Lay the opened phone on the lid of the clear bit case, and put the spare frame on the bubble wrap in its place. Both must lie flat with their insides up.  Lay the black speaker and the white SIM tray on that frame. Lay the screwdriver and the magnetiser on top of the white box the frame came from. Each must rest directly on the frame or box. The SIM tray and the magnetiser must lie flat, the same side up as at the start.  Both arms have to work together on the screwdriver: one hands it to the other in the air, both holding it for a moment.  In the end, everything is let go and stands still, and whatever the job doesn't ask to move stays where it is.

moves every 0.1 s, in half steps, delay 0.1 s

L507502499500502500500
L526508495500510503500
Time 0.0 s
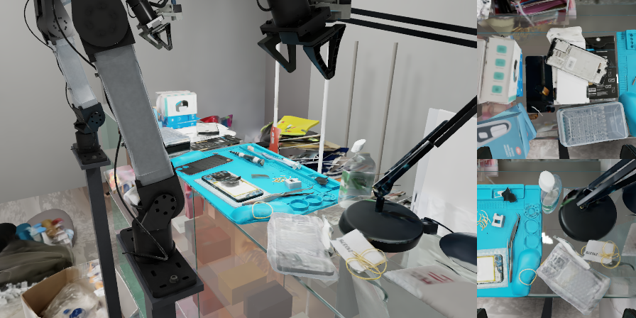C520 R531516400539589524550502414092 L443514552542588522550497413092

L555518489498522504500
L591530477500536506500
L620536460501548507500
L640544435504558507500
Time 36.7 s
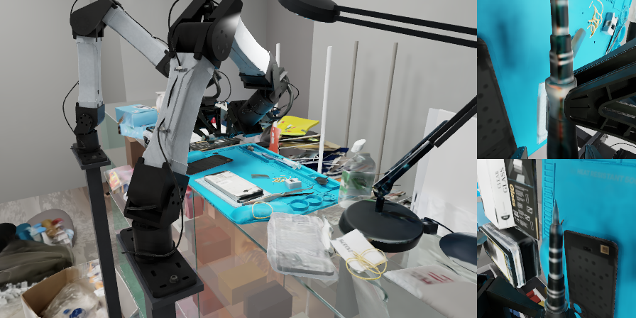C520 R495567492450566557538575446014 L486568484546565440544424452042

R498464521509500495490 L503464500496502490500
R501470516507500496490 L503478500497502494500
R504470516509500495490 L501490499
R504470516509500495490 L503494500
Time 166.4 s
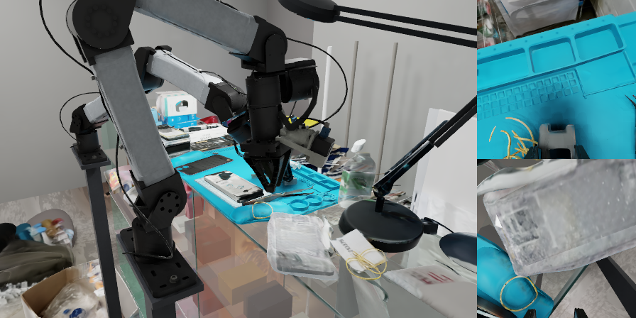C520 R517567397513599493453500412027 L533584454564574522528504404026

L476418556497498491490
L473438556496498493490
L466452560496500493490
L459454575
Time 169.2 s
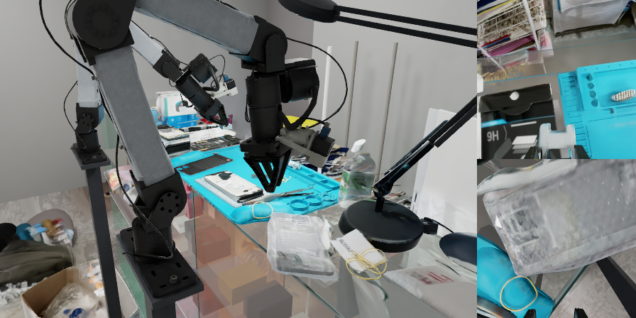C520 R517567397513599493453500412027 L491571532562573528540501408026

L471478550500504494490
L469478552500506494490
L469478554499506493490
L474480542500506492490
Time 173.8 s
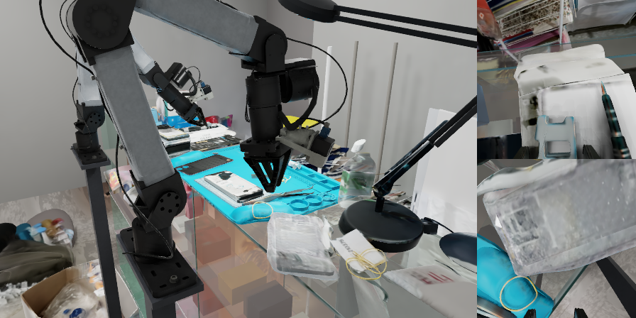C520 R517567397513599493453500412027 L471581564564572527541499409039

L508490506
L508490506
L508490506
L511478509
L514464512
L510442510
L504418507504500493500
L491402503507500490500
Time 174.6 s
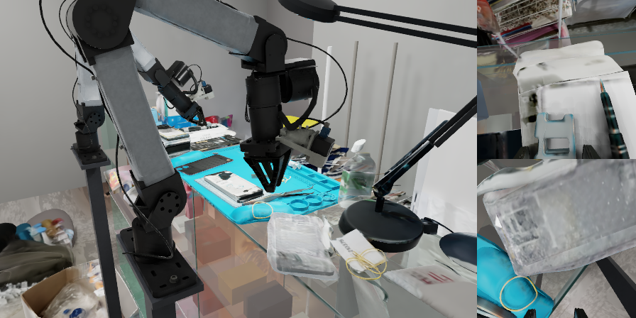C520 R517567397513599493453500412027 L471580563561575525541497409039

L483398500510500488500
L479414498509500489500
L479430495507500490500
L485446495504500493500
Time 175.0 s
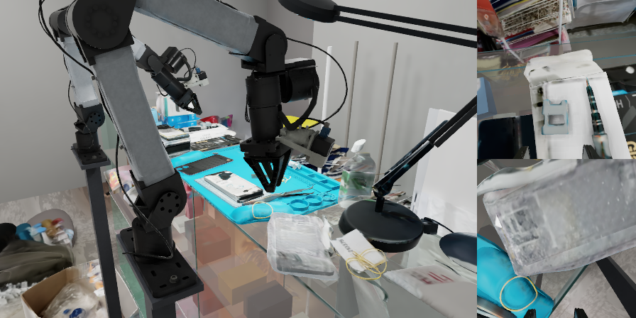C520 R517567397513599493453500412027 L467568562562574526540498409039

L489454497504500493500
L494466503504500493500
L500472506504500493500
L503478506503500494500
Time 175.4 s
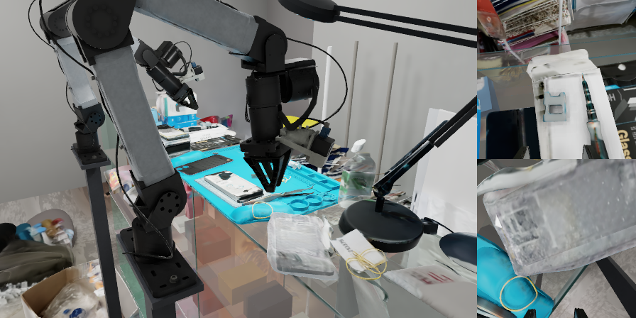C520 R517567397513599493453500412027 L464564560563573526540498409039

L503480506
L503480506
L504480507503500494500
L504480504
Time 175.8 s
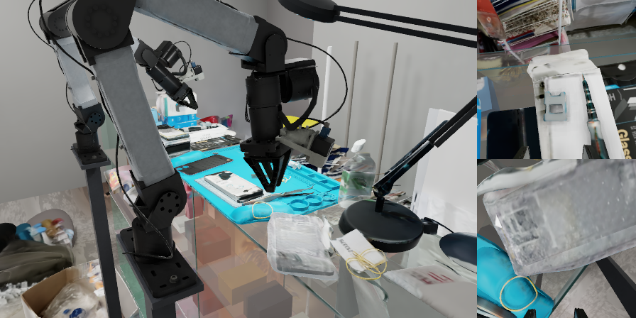C520 R517567397513599493453500412027 L464564561563573526540498408039

L504482504
L503488503
L501494501
hold
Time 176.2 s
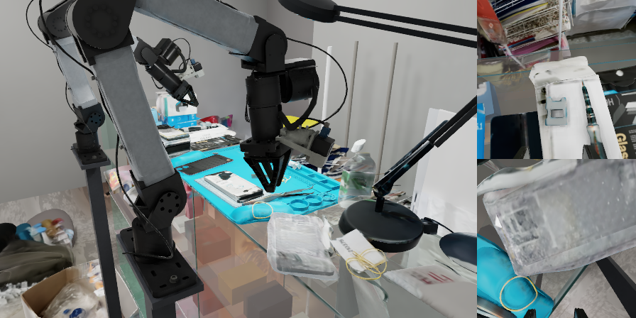C520 R517567397513599493453500412027 L464561561565571527540498408039

hold
hold
hold
hold
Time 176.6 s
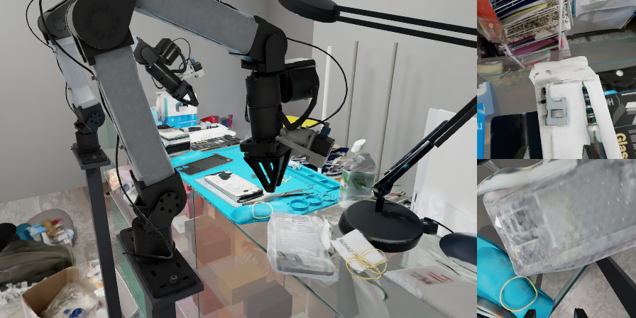C520 R517567397513599493453500412027 L464561561565571527540498408039

hold
hold
hold
hold
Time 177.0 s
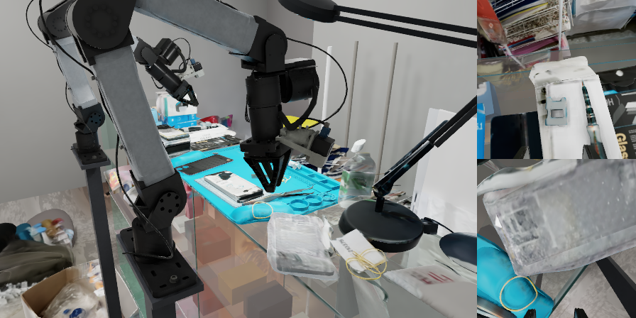C520 R517567397513599493453500412027 L464561561565571527540498408039

hold
hold
hold
hold
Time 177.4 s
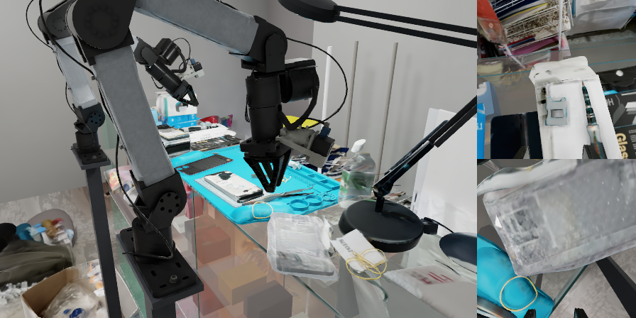C520 R517567397513599493453500412027 L464561561565571527540498408039

done
